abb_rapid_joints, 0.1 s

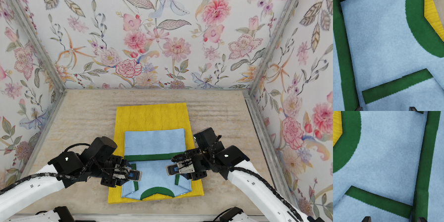R joints 30 60 51 -51 -23 -76, 185 -120 166, 20 57 -79, 88 25 40, 41. L joints -46 61 50 -45 12 56, 164 78 158, 22 -54 -82, -92 17 -36, 41. Camera -133 -64 877, 64 0 -77, 0 -100 0
T_ROB_R: MoveAbsJ [30.4,59.7,51.0,-51.3,-23.1,-75.7], vmax, fine, tool0;
T_ROB_R: g_MoveTo 41.3;
T_ROB_L: MoveAbsJ [-46.2,61.4,50.4,-45.4,12.3,55.6], vmax, fine, tool0;
T_ROB_L: g_MoveTo 41.0;

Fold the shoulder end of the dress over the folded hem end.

T_ROB_R: MoveAbsJ [31.2,65.5,57.7,-67.9,-26.0,-75.3], vmax, fine, tool0;
T_ROB_R: g_MoveTo 34.4;
T_ROB_L: MoveAbsJ [-45.5,66.6,57.5,-58.4,19.5,53.6], vmax, fine, tool0;
T_ROB_L: g_MoveTo 35.0;
